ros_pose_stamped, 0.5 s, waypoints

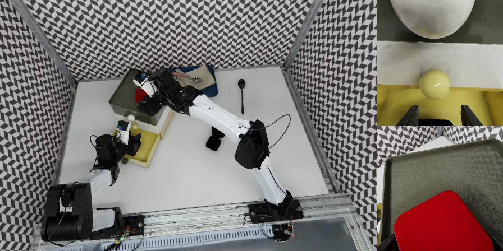R 426 156 226, 48 64 -60, 80 -60 -1, 84. L 348 232 88, 82 -39 -42, -41 -91 4, 43. Camera -116 29 942, 49 -3 -87, -9 -100 -2
right_pose: {position: {x: 0.4259, y: 0.1562, z: 0.2263}, orientation: {x: -0.802, y: -0.395, z: -0.398, w: 0.203}}
right_gripper: {position: 0.0842}
left_pose: {position: {x: 0.3477, y: 0.2318, z: 0.0880}, orientation: {x: 0.827, y: -0.170, z: 0.521, w: 0.129}}
left_gripper: {position: 0.0431}

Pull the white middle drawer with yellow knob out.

right_pose: {position: {x: 0.4218, y: 0.1511, z: 0.1954}, orientation: {x: -0.809, y: -0.405, z: -0.381, w: 0.192}}
right_gripper: {position: 0.0848}
left_pose: {position: {x: 0.3692, y: 0.2275, z: 0.1096}, orientation: {x: 0.805, y: -0.170, z: 0.554, w: 0.124}}
left_gripper: {position: 0.0442}
